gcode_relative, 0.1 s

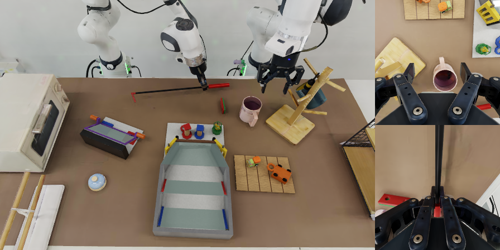R 242 89 46, 2 29 -96, -98 -19 -8, 9. L 480 306 271, 18 -1 -98, -8 -100 0, 73. Camera 1060 -9 886, -58 1 -82, 1 100 1

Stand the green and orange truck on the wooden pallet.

T1 G91 G1 X-0.1 Y0.0 Z-3.0 A0.4 B0.0 C0.2 S0.0
T2 G91 G1 X0.0 Y0.0 Z0.0 A0.0 B0.0 C0.0 S72.4
